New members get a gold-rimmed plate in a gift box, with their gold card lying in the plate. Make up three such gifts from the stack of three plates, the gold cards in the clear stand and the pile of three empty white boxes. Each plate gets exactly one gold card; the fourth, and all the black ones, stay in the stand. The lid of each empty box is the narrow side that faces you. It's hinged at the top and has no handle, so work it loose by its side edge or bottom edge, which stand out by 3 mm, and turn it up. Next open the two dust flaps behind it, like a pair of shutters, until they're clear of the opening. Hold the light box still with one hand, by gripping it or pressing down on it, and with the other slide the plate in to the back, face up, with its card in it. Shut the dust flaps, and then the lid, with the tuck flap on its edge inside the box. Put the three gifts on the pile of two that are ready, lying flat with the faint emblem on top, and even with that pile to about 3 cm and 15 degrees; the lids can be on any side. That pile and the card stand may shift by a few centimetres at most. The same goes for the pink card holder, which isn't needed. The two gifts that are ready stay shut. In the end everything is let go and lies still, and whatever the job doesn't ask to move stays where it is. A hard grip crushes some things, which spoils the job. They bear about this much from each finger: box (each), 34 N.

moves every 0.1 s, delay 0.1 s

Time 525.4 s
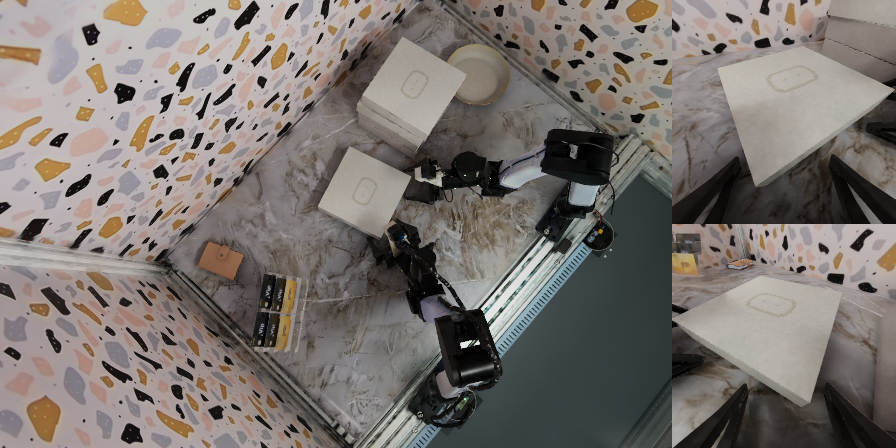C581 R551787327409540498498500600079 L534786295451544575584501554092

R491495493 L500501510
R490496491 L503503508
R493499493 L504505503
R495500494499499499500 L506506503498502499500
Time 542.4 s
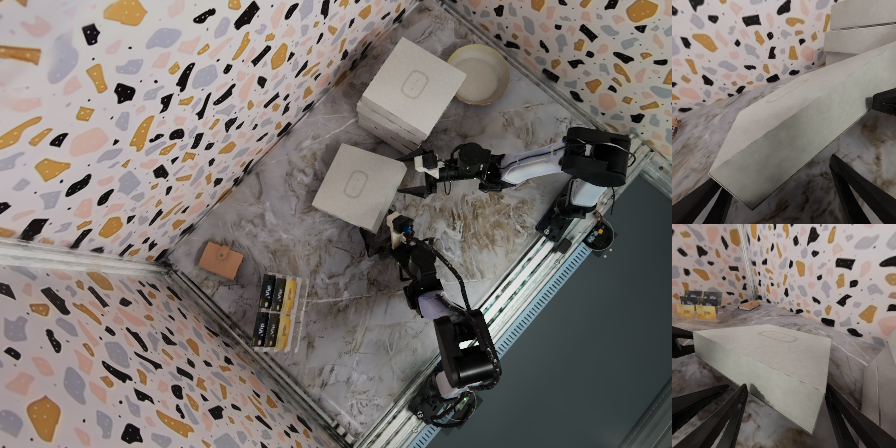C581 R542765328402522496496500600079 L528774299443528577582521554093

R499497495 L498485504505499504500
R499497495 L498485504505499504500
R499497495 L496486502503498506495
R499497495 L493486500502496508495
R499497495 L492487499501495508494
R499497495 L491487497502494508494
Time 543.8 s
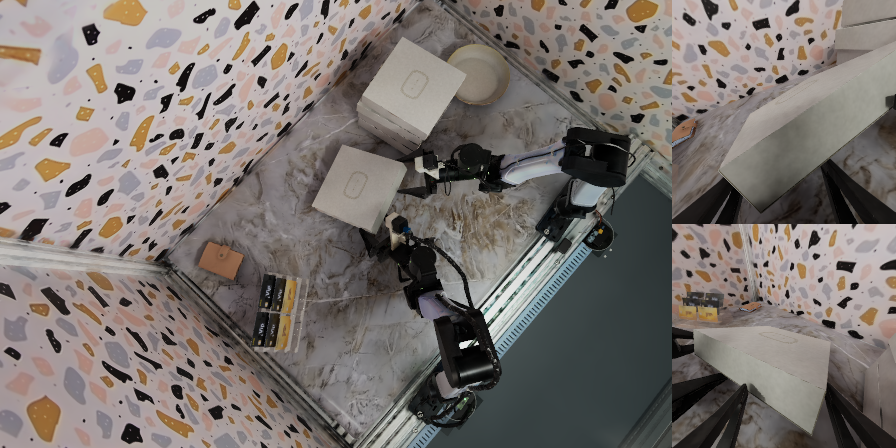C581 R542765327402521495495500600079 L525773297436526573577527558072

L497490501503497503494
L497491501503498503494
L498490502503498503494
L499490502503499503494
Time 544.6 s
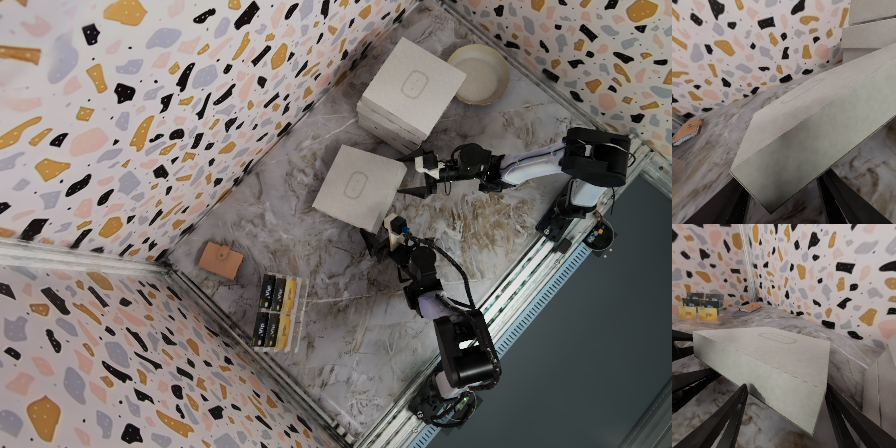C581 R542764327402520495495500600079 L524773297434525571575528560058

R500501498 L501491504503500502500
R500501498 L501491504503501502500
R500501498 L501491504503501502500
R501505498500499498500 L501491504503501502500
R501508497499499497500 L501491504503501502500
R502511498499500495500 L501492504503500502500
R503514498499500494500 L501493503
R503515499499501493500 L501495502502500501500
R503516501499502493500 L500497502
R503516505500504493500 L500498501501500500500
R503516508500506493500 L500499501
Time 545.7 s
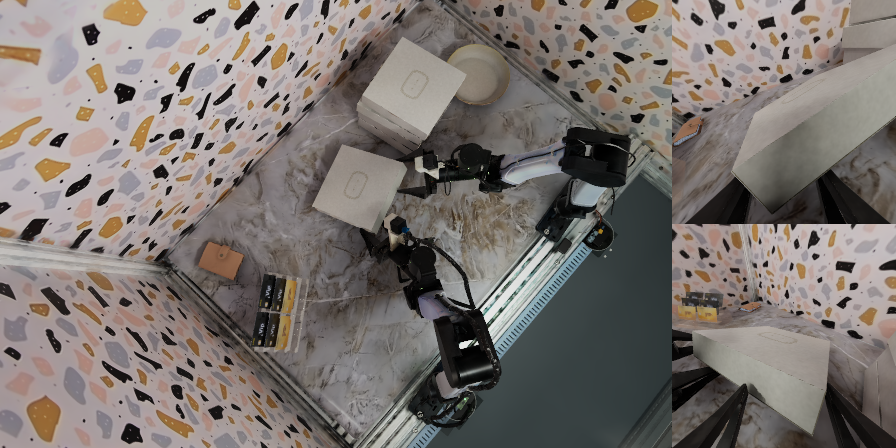C581 R542765327402521496496500600079 L524773297434525571575528560058

R503515513501509493500
R503515518502512493500
R516511511497514494500
R529507504492515494500 L500498501
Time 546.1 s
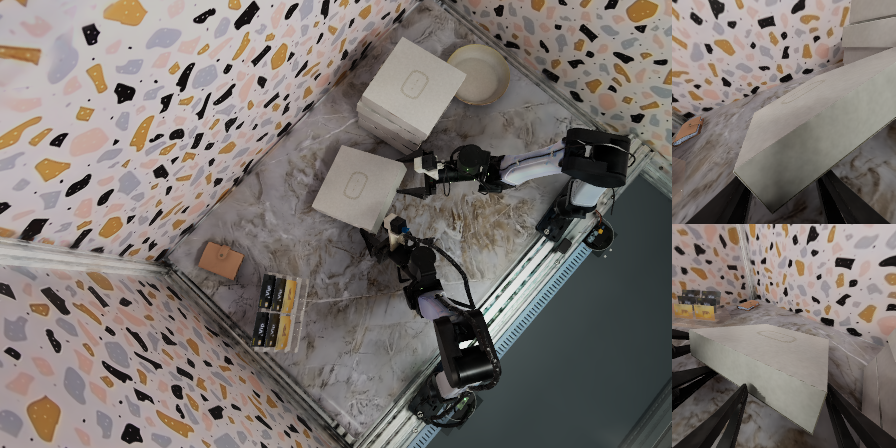C581 R542766327403523498498500600079 L524773297434526571575528560058

R534504502491515495500 L500498501
R536497499487515497500 L499498500
R535497499483517498500 L498498499
R529500502479519497500 L498500499
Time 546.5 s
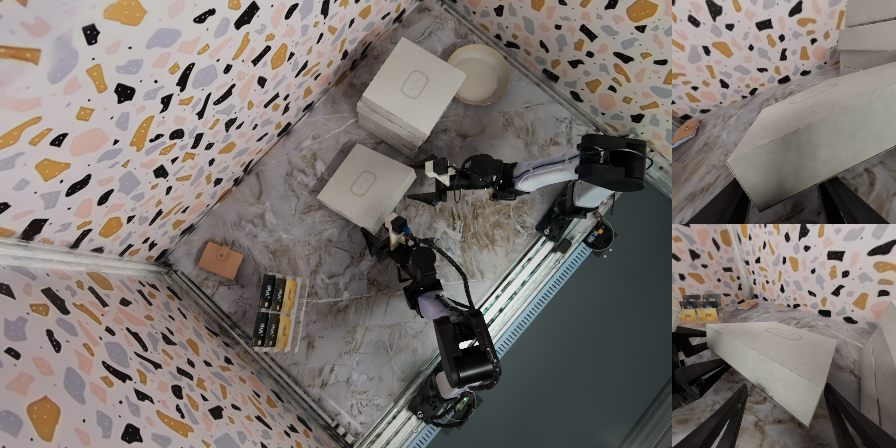C581 R551765322403524503505511599079 L524772297436525572576527558057

R522501506477521497500 L498501498
R514504511476522497500 L498501498
R512505511475522497500 L497502498
R511506511474521497500 L497501498
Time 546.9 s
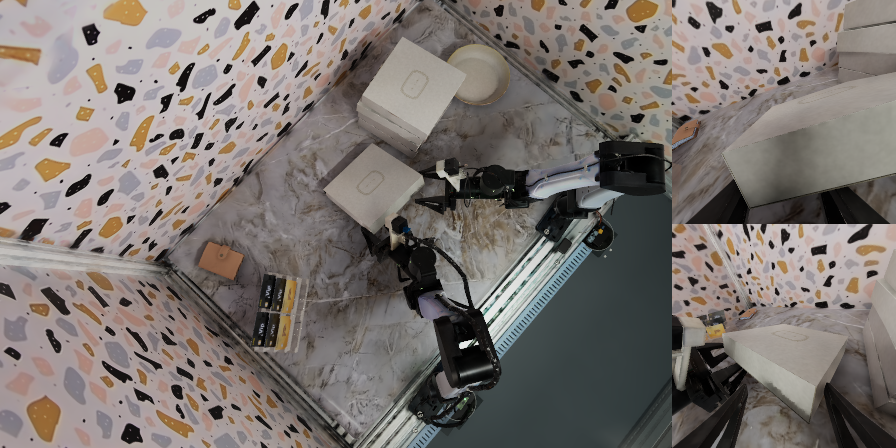C581 R554762319403524510517531593079 L524772297436525573577527558057

R510507509473521497500 L498500498
R509506509473520497500 L498499498
R507506508473520497500 L498499498
R505504508473520497500 L498499498
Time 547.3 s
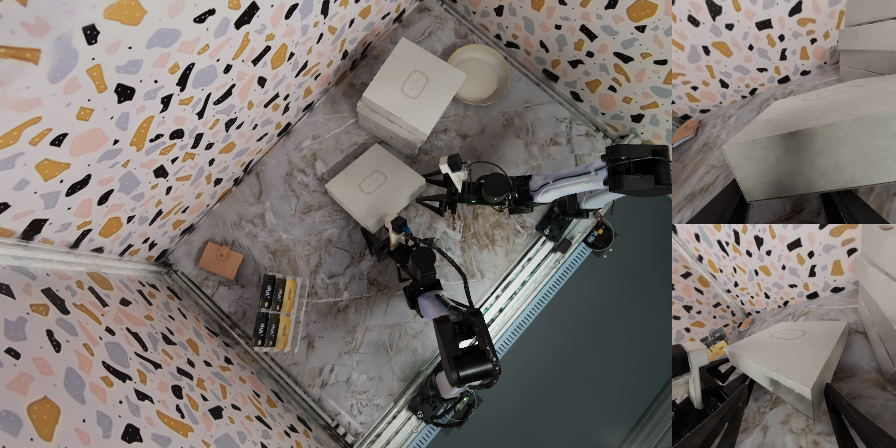C581 R556763317405528516529552580079 L524773297435525572576528559057

R503501508473520498500 L499499499
R502500508473520499500
R501498506472520500500
R501496505472519501500
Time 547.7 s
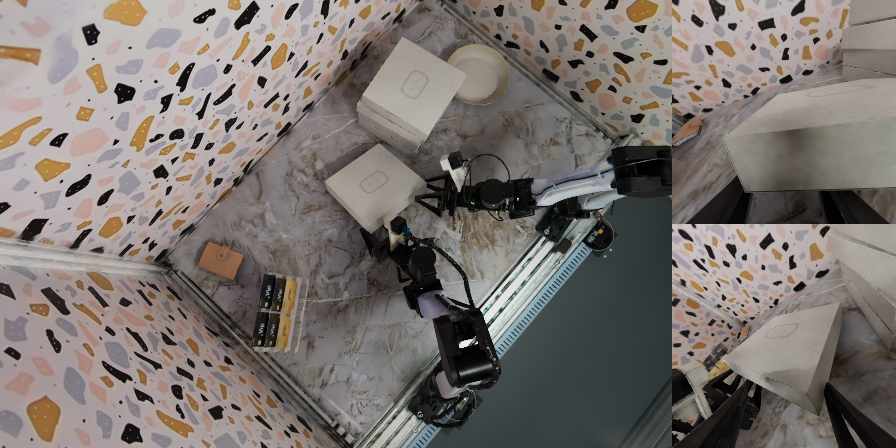C581 R556764317409534523541568561079 L523772297434525571575528560057

R500494504472519502500
R500491503472519503500 L501499501
R498489502472519504500 L502499502
R497486502472519505500 L502499502
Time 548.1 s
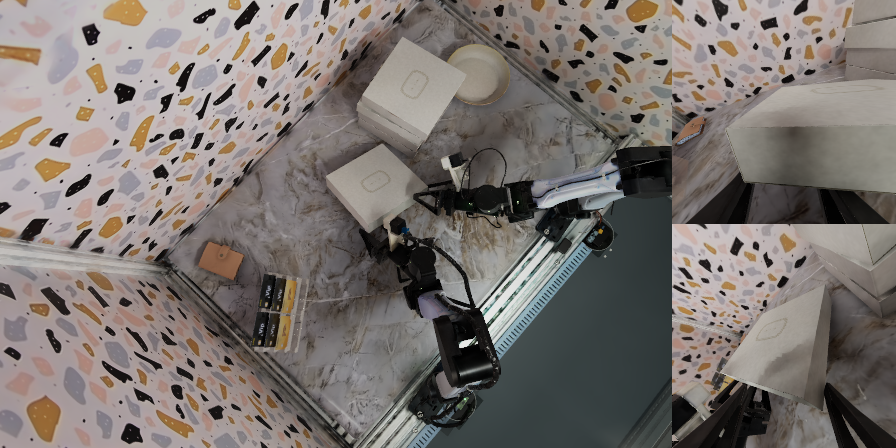C581 R556765315413542526549579537079 L523772296434525571575528560057

R497484504473520506500 L502500502
R505494525477527500500 L490500494499496500500
R510504536479530496500 L485502490498492501500
R510507539480532494500 L486505488497493501500
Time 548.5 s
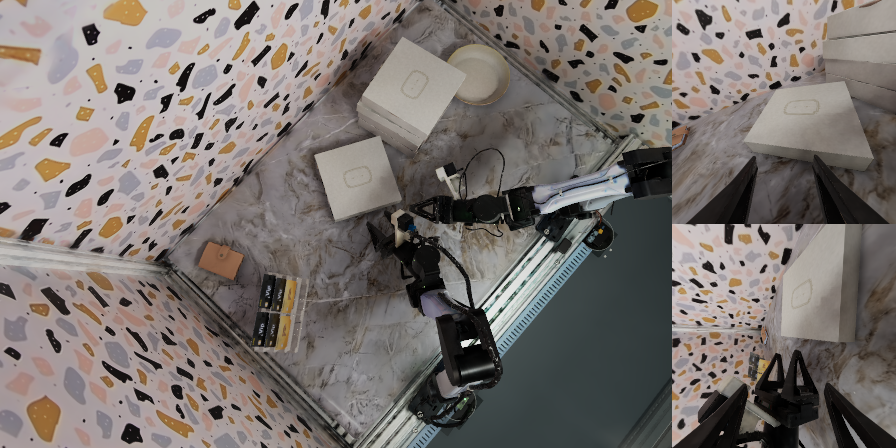C581 R552759304410542514543590509079 L528771300440523577580526554057

R509507538481532494500 L487505489497493500500
R503508539486529494500 L489505490497494500500
R500512542492527494500 L494505492497496500500
R499517544497524493500 L498505495497498500500
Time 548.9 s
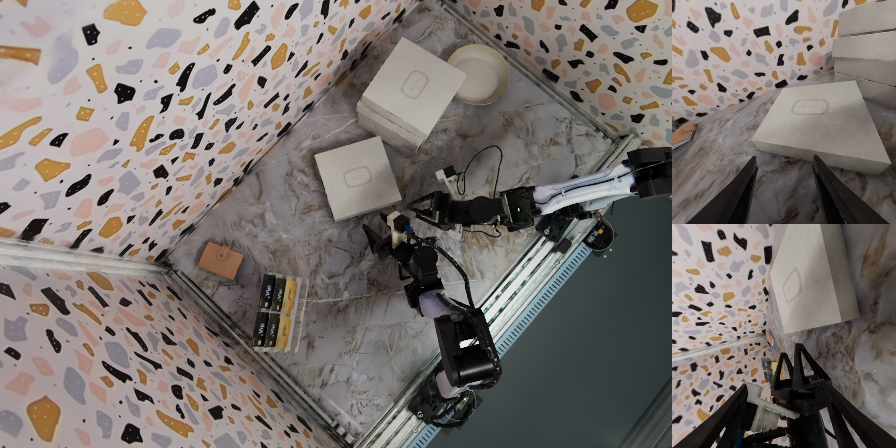C581 R549756302411545513542589484079 L525771299436523573577526558057

R500521545502522492500 L500505496
R501518546505520492500 L501503497
R501515546506519493500 L501502498
R502513546507519494500 L501501499
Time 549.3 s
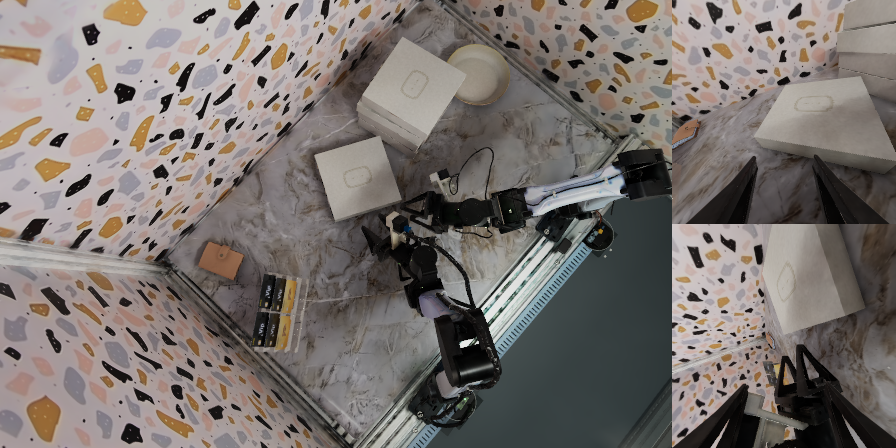C581 R545758301413547513544587478079 L525772298435525572576528559057

R502514546508519494500
R501514547508518493500
R503513547508518494500 L501498500
R506511548508518494500 L501498500
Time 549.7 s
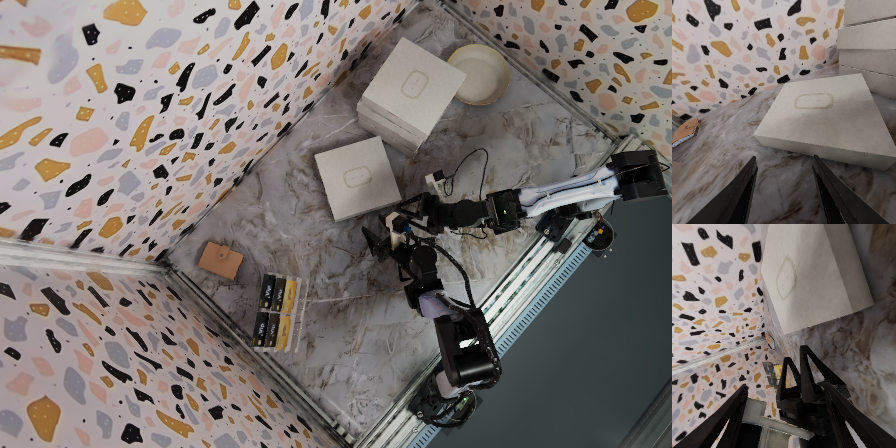C581 R543759300413548512544587478079 L525773297435525572576528559057

R509512549509519494500 L501498501
R510512549509519494500
R510512549509519494500
R510512549509519494500
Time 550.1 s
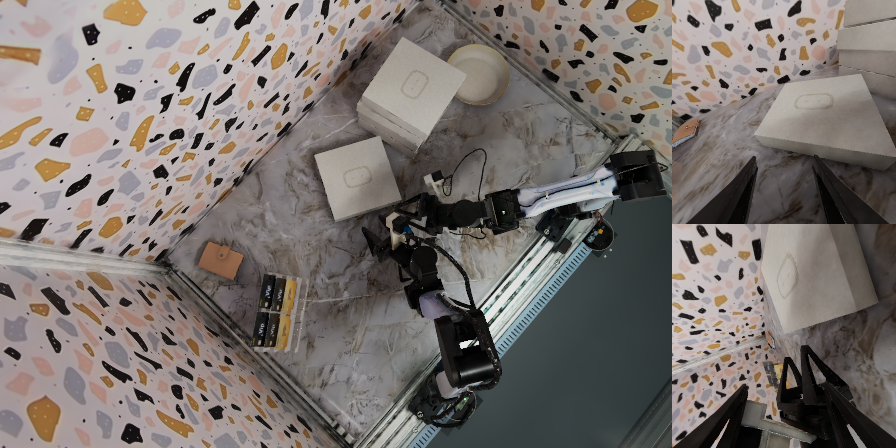C581 R543759301413548513545587477079 L525772297435525572576528559057

R509511546508518494500
R508508536508515496500
R507504525507512498500
R505500517506509499500
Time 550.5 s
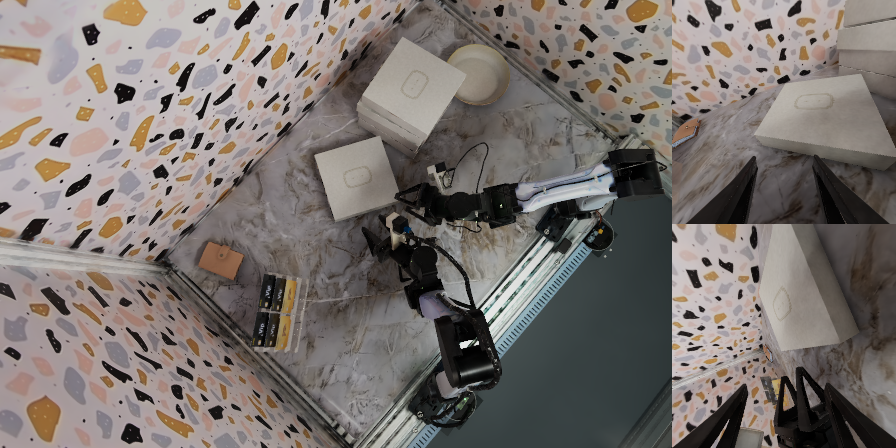C581 R544762309417552523547585476079 L525772297435525572576528559057

R503499513504507500500
R502499509503505500500
R501498506502503501500
R501499503
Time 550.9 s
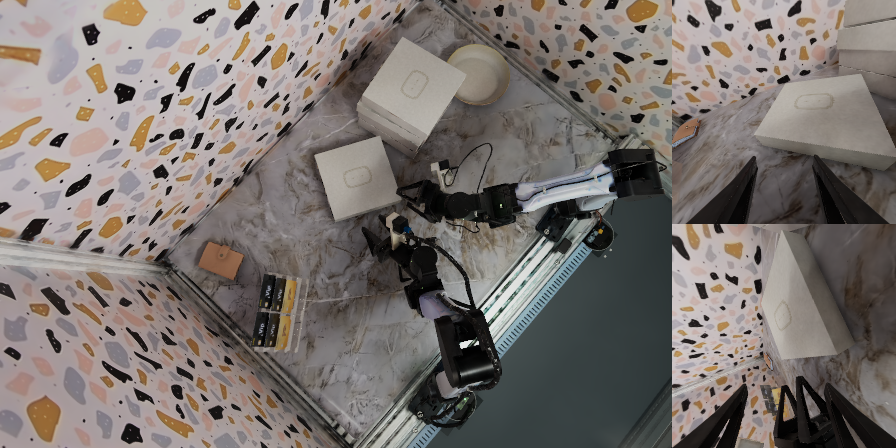C581 R545762312419551529546586477079 L525772297435525572576528559057

hold
hold
hold
hold
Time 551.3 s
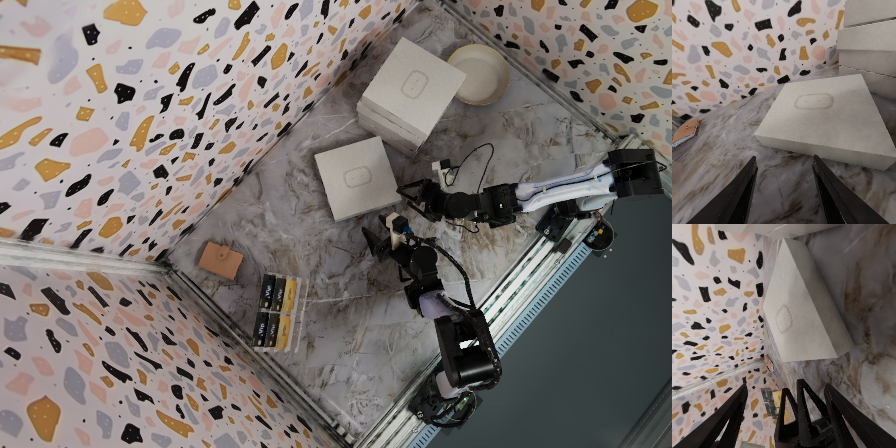C581 R545762313419551530545586477079 L525772297435525572576528559057

R502504498506496498486 L495500498498507497535
R504508497513494495486 L490501496495515494535
R506511496519491492492 L486502494492521491519
R507513494523489490500 L489507492490525490500
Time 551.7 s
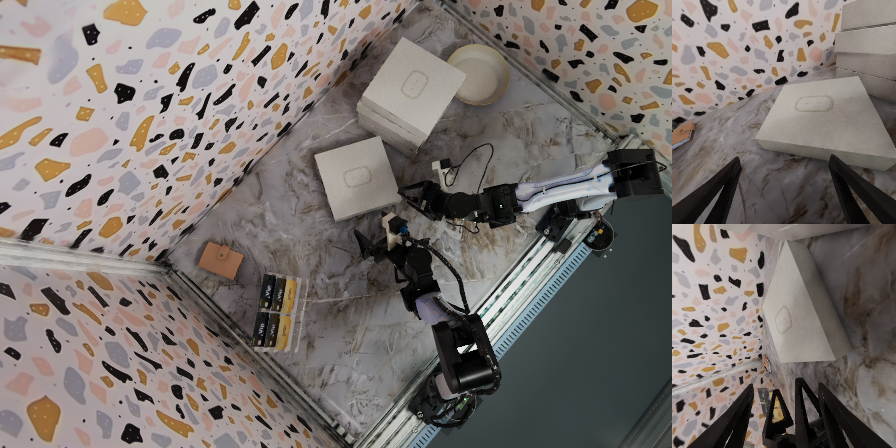C581 R546763314420551532549586485066 L520769296441527576581525553091

R508515493525488489500 L497515494487529489500
R508515491525488489500 L502518497486531488500
R507515492526488489500 L502515499487532488500
R507514493526488490500 L502511499489532487500
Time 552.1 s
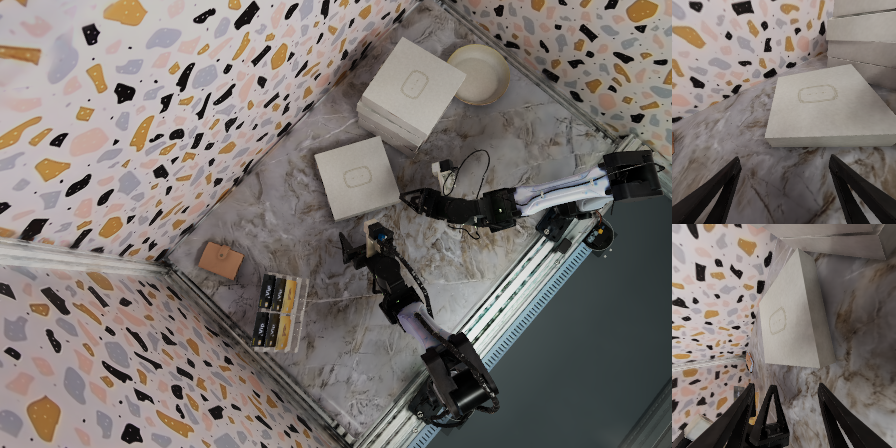C581 R548767312422552535558581509066 L514772293463541583593521532091

R506514494526488490500 L503512498489533487500
R505513494526488489500 L503516497489533486500
R503512494526488490500 L503527499488533486500
R503512493526488490500 L502541499486533484500
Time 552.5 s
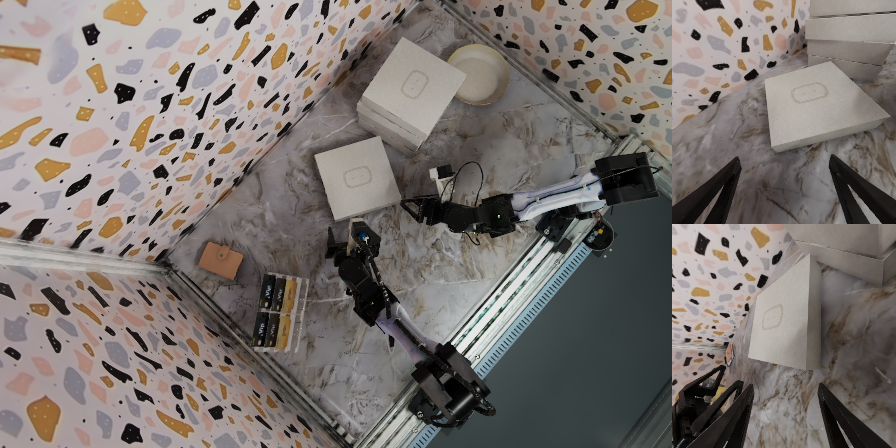C581 R550771311423551539563570534066 L507769295487548587599515506091

R503513493526488490500 L505551506486529484500
R502512493525489490500 L506551513488525484500
R501508495519492493500 L512540509491519487500
R500507495519492493500 L514529512494512490500
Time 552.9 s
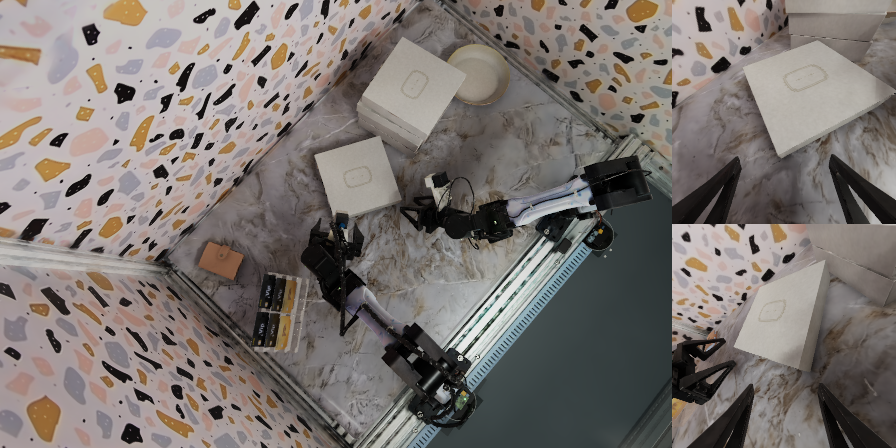C581 R550775310424550542565553554066 L502780300510557582598506483091

R500509495520491492500 L516521516496508492500
R499512493523489490500 L512516514498506493500
R499513493525488489500 L513516510498505493500
R498512493525488490500 L513516501497504492500
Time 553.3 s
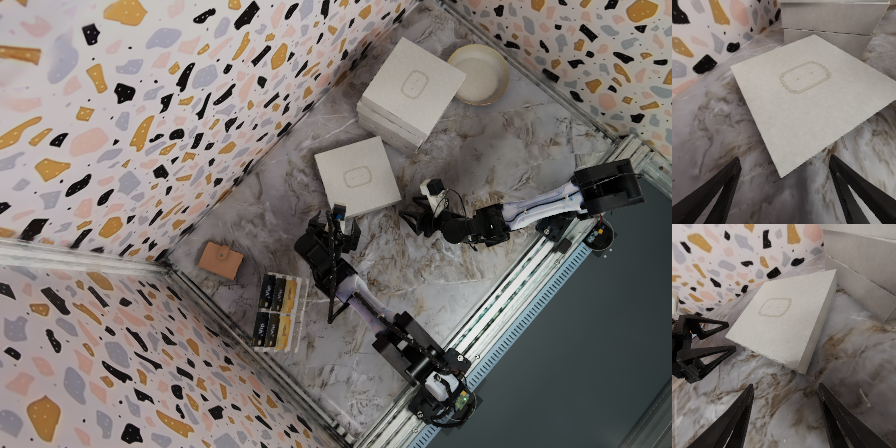C581 R550778309425548545563536568066 L503781304514557581598505479091

R497511494525489490500 L511515498497503492500
R495512497525489490500 L511515499497503493500
R493511500525489491500 L510515499497503493500
R493506500518491494500 L509513499497502494500
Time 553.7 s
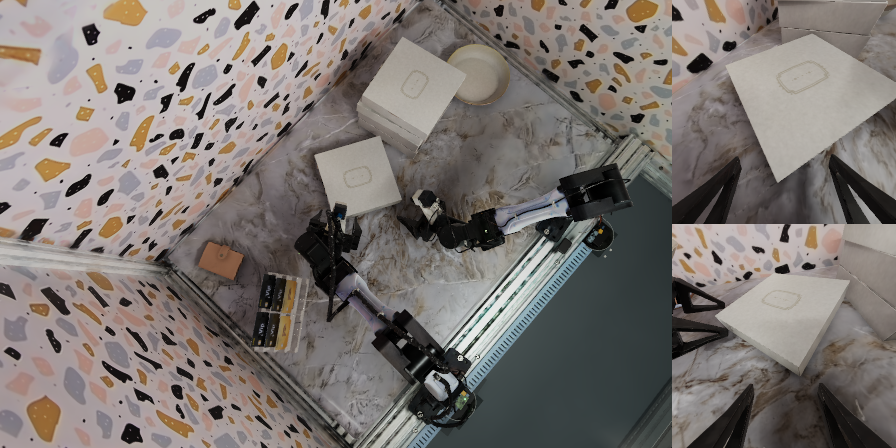C581 R549783309425546548558511581066 L504783304517558580598502478091

R492501503511494497500 L507508499498502496500
R492497504506496500500 L505502500
R492499506504498500500 L502499501
R492501507
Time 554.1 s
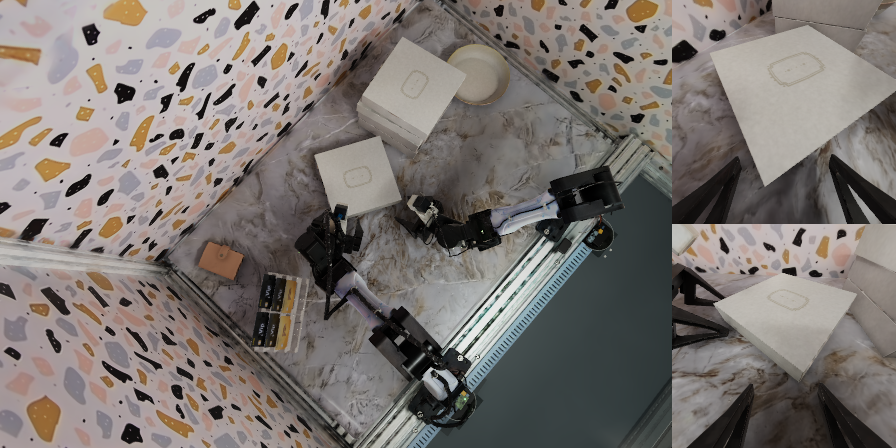C581 R547783311424543549555501584066 L506785303520559578597498476091

R492502505
R490500504
R490499502
R490498499499497502500
